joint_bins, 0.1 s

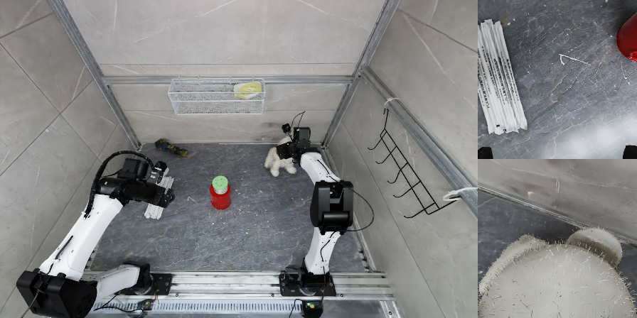R joints 1 111 89 -17 -3 -19, 552 -289 184, 77 6 -63, 26 -94 22, 86. L joints -8 67 66 -62 5 10, 272 249 209, 43 -16 -89, -34 -94 0, 94. Camera -121 -57 886, 65 1 -76, 0 -100 -1

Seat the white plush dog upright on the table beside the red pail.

129 125 129 124 129 129 148 128 128 128 128 128 128 255
